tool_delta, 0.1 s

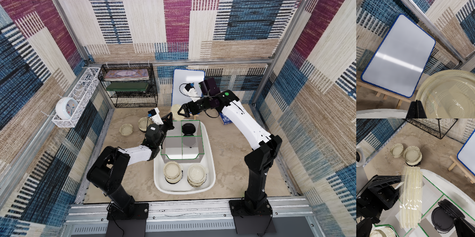R 27 575 542, -68 66 33, 64 32 70, 92. L -55 638 566, 39 -7 92, 70 -63 -34, 1. Camera 891, -2 77 64, 100 2 0

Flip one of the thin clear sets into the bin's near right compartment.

R502500521501501499501 L501501500500500500499
